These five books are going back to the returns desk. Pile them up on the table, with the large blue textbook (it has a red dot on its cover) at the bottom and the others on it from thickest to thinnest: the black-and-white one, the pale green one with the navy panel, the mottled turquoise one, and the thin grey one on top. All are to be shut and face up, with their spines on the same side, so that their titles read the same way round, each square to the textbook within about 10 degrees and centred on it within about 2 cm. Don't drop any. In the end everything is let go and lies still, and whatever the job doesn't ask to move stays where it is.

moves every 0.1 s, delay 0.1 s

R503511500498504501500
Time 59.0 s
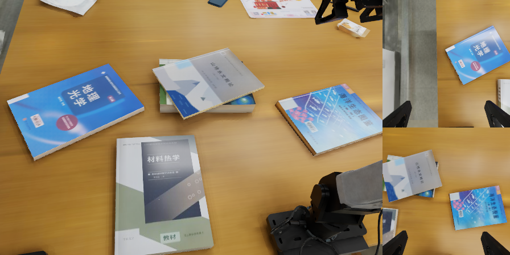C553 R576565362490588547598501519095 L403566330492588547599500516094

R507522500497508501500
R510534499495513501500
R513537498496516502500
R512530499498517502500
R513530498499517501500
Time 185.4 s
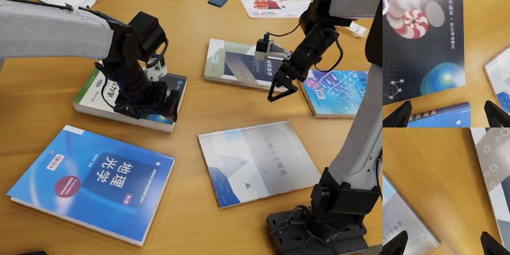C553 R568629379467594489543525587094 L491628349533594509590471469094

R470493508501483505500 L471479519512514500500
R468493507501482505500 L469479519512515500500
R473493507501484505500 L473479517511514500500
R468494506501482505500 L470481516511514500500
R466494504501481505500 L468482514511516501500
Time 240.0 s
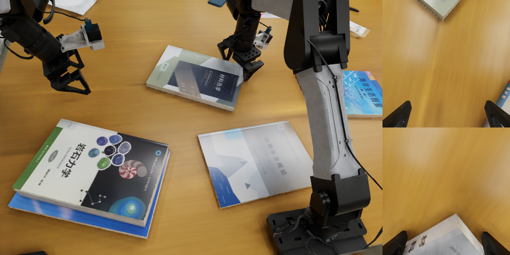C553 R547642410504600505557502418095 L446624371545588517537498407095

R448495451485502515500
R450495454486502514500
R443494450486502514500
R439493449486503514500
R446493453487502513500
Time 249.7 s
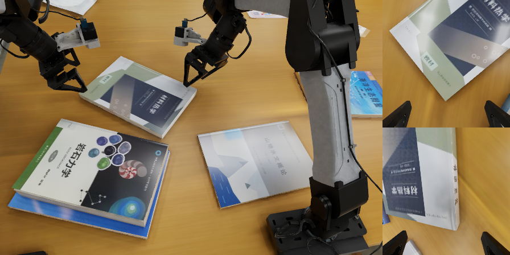C553 R515631384459589480545539580095 L443624374543588521539502408095

R494498497510474516500 L498519495496501500500
R494498498511474516500 L498519495496500500500
R493498499511474517500 L499520495496500500500
R494499498511474517500 L499520494496500500500
R494501498512475517500 L499520494495500500500
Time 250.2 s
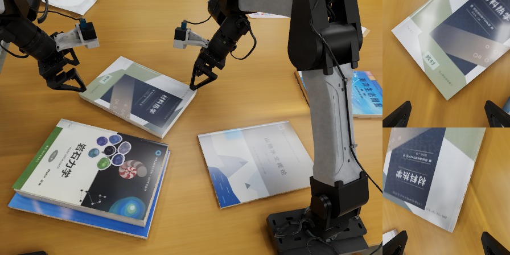C553 R516631384453586479514530594095 L443624374543588521539503408095

R494503498512475516500 L499520494495500500500
R494501497512475516500 L499520494495500500500
R493497499512475517500 L498520494495500501500
R494496498512476517500 L498521494495500501500
R495496498512476517500 L498521494495500500500
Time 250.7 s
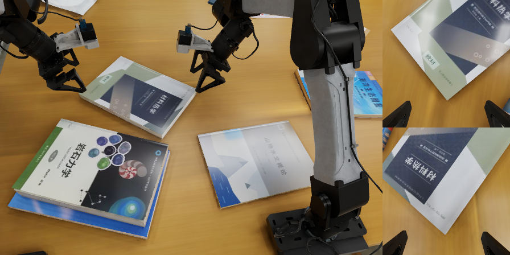C553 R516631385448582478483515597095 L442624374543588521539503408095

R494495498511480515500 L498521494495500500500
R494496497508483514500 L499522494495501500500
R493497496504489511500 L500522493495501500500
R494498496501493508500 L500522493495501500500
R495499496499496506500 L500520493495500500500
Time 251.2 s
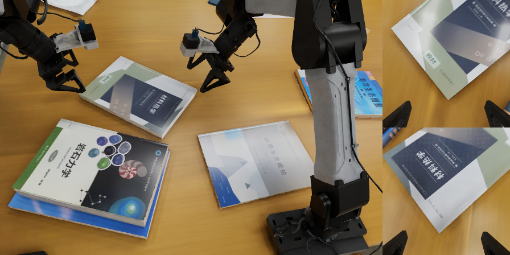C553 R516630386444580478464500593095 L442627373543588520539502408095

R495499496498498506500 L500512496497500500500
R495499496497499505500 L500504499
R495500496497499505500
R496500496497499504500
R497500497498500503500
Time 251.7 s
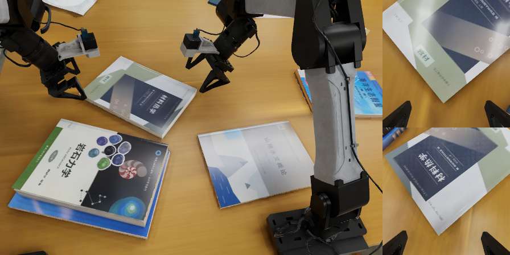C553 R515630385442578477462499593095 L442630373543588518538500408095

R499499498
R500498498
hold
hold
hold
